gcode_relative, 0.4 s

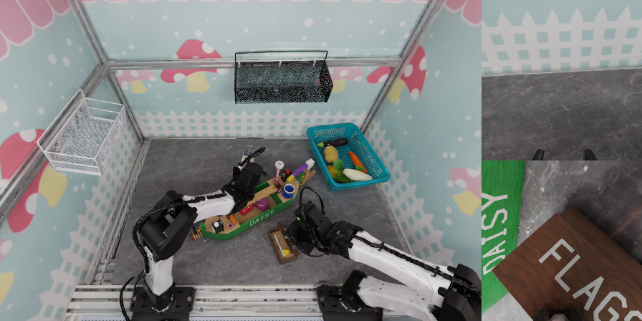R 184 -118 93, 34 39 -85, -58 -63 -52, 14. L 446 24 179, 96 -4 -29, -5 -100 -4, 24. Camera -118 47 886, 63 0 -78, 0 -100 0

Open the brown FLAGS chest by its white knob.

T1 G91 G1 X4.9 Y-15.3 Z0.8 A12.9 B4.6 C0.5 S0.0
T2 G91 G1 X0.0 Y0.0 Z0.0 A0.0 B0.0 C0.0 S23.9
